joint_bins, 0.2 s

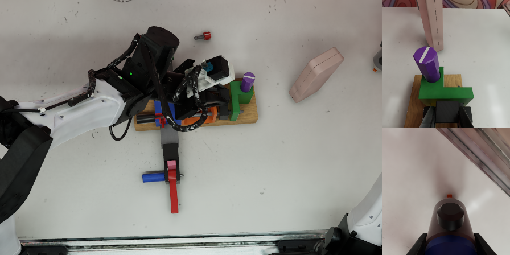R joints -22 133 121 -79 -1 26, 415 -476 80, -1 1 -100, -76 -65 0, 50. L joints -40 114 67 7 40 28, 308 -95 95, 4 -87 -49, -100 -5 1, 22. Camera 0 0 854, 31 -5 -95, -3 -100 4

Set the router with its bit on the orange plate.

128 128 128 128 128 128 19 128 128 128 128 128 128 0
